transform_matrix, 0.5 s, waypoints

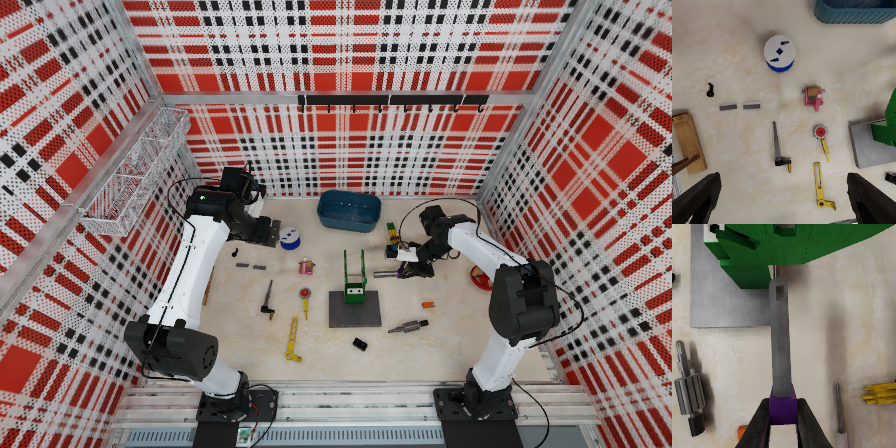R 331 -155 113, -4 48 -88, 100 2 -3, 16. L 345 252 282, 42 -8 -90, -18 -98 0, 91. Camera -125 52 895, 64 0 -77, -1 -100 0
right matrix: 0.001 0.999 -0.035 0.331 0.880 0.016 0.476 -0.155 0.476 -0.032 -0.879 0.113; gripper: 0.016
left matrix: 0.890 -0.181 0.420 0.345 -0.162 -0.984 -0.079 0.252 0.427 0.002 -0.904 0.282; gripper: 0.091

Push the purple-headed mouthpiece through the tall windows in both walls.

right matrix: -0.009 1.000 0.007 0.337 0.867 0.004 0.499 -0.136 0.499 0.011 -0.867 0.128; gripper: 0.000
left matrix: 0.890 -0.181 0.419 0.345 -0.162 -0.984 -0.079 0.252 0.426 0.002 -0.905 0.282
